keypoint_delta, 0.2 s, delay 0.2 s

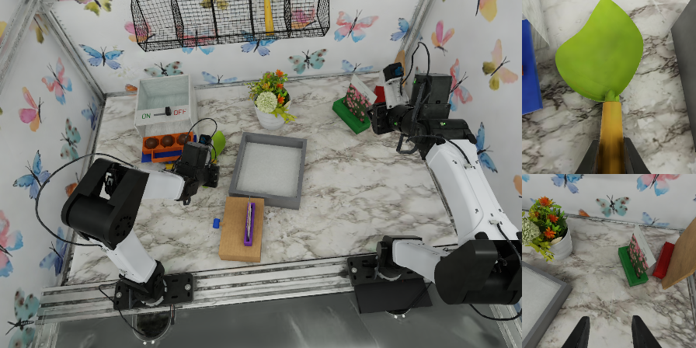R 276 593 532, -22 58 78, 96 0 27, 39. L -185 832 507, 12 75 65, 98 1 -19, 22. Camera 860, -2 86 51, 100 3 0

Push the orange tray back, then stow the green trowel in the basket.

R500500500496500499504500501 L485432467457526472501526461
